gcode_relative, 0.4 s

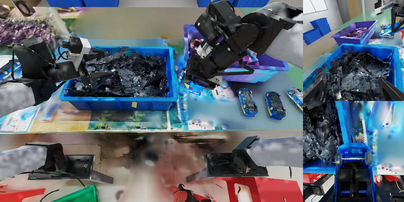R 223 -137 193, 26 27 -93, -17 -93 -32, 50. L 293 150 214, 46 -87 -15, -88 -43 -21, 91. Camera -84 0 556, 54 -2 -84, -1 -100 1

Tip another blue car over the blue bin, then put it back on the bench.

T1 G91 G1 X-9.7 Y-31.8 Z-24.5 A-10.1 B-12.5 C4.6 S7.1
T2 G91 G1 X0.0 Y0.0 Z0.0 A0.0 B0.0 C0.0 S92.0
